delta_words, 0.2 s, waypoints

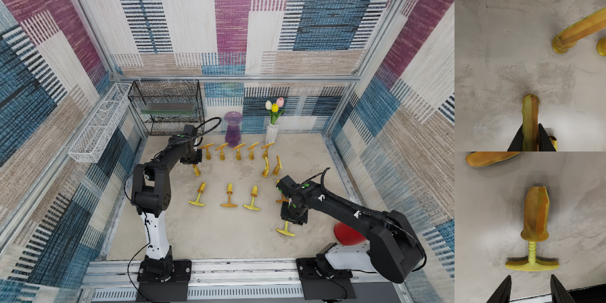R 255 818 288, 0 100 -1, 95 0 -31, 37. L -171 782 571, 4 95 32, 100 -4 0, 12. Camera 883, -1 78 63, 100 1 0

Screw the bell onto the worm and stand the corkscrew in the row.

R away 1 ccw 1 close 1 L left 8 down 11 near 8 tipnear 2 ccw 1 tipleft 2 close 12
